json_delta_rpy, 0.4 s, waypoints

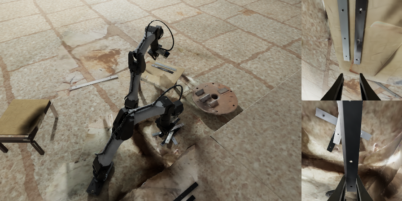R 272 91 130, -1 -1 -100, 91 -41 0, 21. L 57 619 271, 4 25 -97, -24 -94 -25, 33. Camera 408 -583 1112, -21 66 -72, 95 31 0

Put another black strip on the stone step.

{"right": {"position": {"x": 62.9, "y": -129.8, "z": 29.9}, "rotation": {"roll": -0.3, "pitch": 0.1, "yaw": -4.4}, "grip": 0.00}, "left": {"position": {"x": 95.8, "y": -126.9, "z": -14.0}, "rotation": {"roll": -5.9, "pitch": -3.7, "yaw": 18.0}, "grip": 0.47}}
